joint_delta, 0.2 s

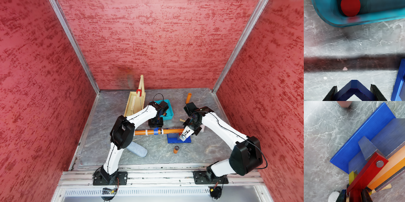R joints 22 86 69 -69 -4 -114, 248 -193 123, 5 7 -100, 69 71 9, 21. L joints -42 123 104 -69 -1 -43, 314 23 68, 2 -1 -100, 0 -100 1, 42. Camera -116 51 888, 64 0 -77, -1 -100 0

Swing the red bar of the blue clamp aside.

R499487497487504503499 L502504502497502499458
